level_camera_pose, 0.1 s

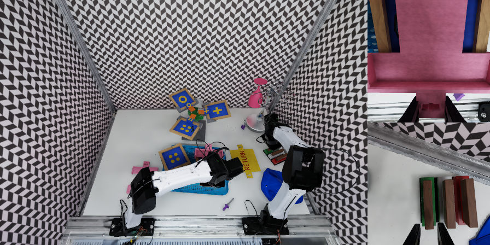R 495 822 491, 45 88 16, 35 -1 -94, 23. L 110 763 270, 1 98 22, 100 0 -6, 32. Camera 905, -1 78 63, 100 1 0
R624705373545588516535499406023 L528691317501598522600500494032

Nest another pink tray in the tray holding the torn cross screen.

L528691317501598522600500494000
